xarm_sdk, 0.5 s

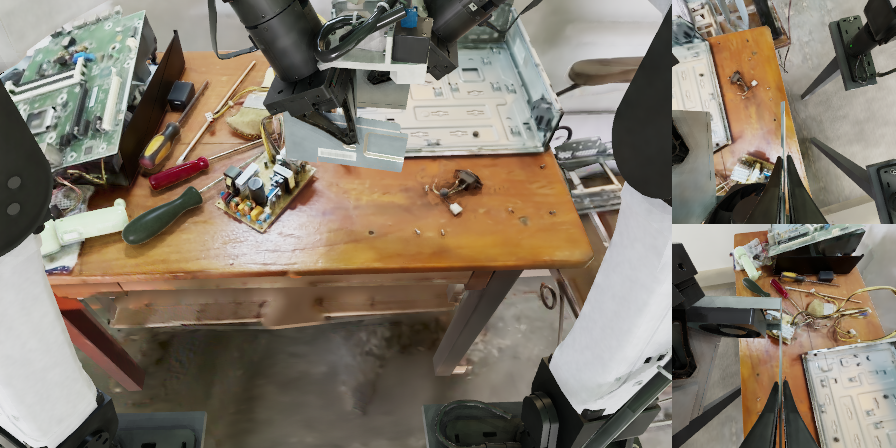R 372 -71 209, 9 63 -77, 99 -15 -1, 3. L 276 -32 208, -12 -47 -87, -98 22 2, 3. Camera -82 0 548, 58 -4 -81, -4 -100 2
right.set_servo_cartesian([371.5, -70.6, 208.8, -179.4, -39.4, 81.2])
right.set_gripper_position(27)
left.set_servo_cartesian([276.0, -32.1, 208.2, 179.0, -28.9, -102.3])
left.set_gripper_position(29)

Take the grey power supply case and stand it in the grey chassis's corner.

right.set_servo_cartesian([372.3, -66.6, 203.1, -178.4, -39.3, 81.1])
right.set_gripper_position(0)
left.set_servo_cartesian([276.1, -32.5, 207.5, 178.7, -29.1, -102.0])
left.set_gripper_position(0)
